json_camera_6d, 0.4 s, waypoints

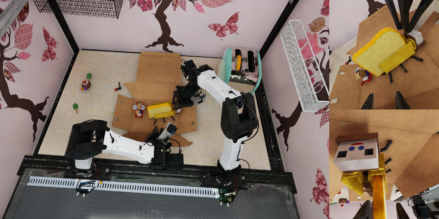R 49 -19 931, -50 53 69, 22 85 -48, 32. L -27 88 867, 1 -65 76, 81 45 37, 27. Camera 915, 2 -50 -87
{"right": {"position": [0.049, -0.019, 0.931], "rotation": [0.837, 0.088, 0.540, 0.224, 0.846, -0.485], "gripper": 0.032}, "left": {"position": [-0.027, 0.088, 0.867], "rotation": [0.582, -0.612, -0.535, 0.813, 0.450, 0.369], "gripper": 0.027}}

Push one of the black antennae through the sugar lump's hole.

{"right": {"position": [0.050, -0.029, 0.919], "rotation": [0.826, 0.083, 0.557, 0.218, 0.865, -0.453], "gripper": 0.033}, "left": {"position": [-0.026, 0.088, 0.866], "rotation": [0.582, -0.614, -0.534, 0.813, 0.451, 0.368], "gripper": 0.026}}
